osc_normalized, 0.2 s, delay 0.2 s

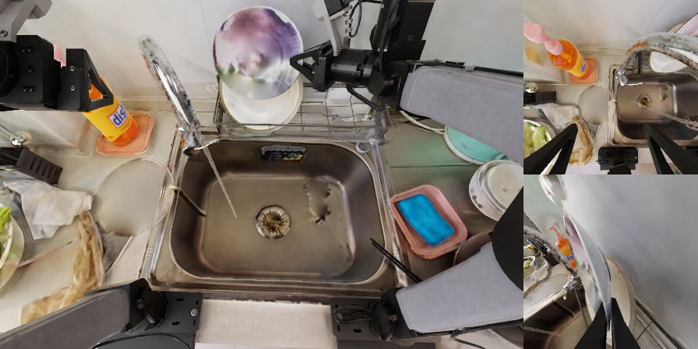R 472 -52 431, 52 81 -28, 79 -58 -20, 6. L 277 274 520, 47 -2 -88, 1 -100 2, 92. Camera 53 3 750, 44 3 -90, 3 -100 -1

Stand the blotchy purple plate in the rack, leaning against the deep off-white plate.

[-0.025, -0.002, -0.100, 0.001, 0.089, 0.003, 1.00, 0.000, 0.000, 0.000, 0.000, 0.000, 0.000, -1.00]
